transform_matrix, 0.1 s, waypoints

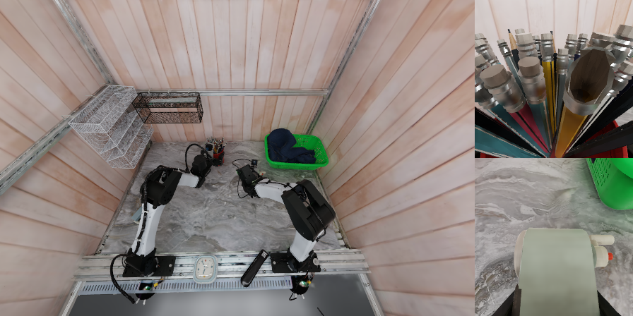R 393 -156 61, 68 -14 -72, -20 -98 0, 58. L 571 57 93, 91 -40 -9, -40 -92 0, 89. Camera -46 -59 799, 62 -1 -78, -2 -100 0
right matrix: 0.705 -0.199 0.681 0.393 -0.140 -0.980 -0.142 -0.156 0.696 0.005 -0.718 0.061; gripper: 0.058
left matrix: 0.081 -0.399 0.913 0.571 -0.037 -0.917 -0.397 0.057 0.996 -0.002 -0.090 0.093; gripper: 0.089

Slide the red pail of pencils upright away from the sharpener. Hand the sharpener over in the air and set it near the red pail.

right matrix: 0.684 -0.157 0.712 0.388 -0.130 -0.987 -0.092 -0.141 0.718 -0.029 -0.696 0.091; gripper: 0.017
left matrix: -0.016 -0.347 0.938 0.572 0.005 -0.938 -0.347 0.107 1.000 -0.001 0.017 0.143; gripper: 0.049
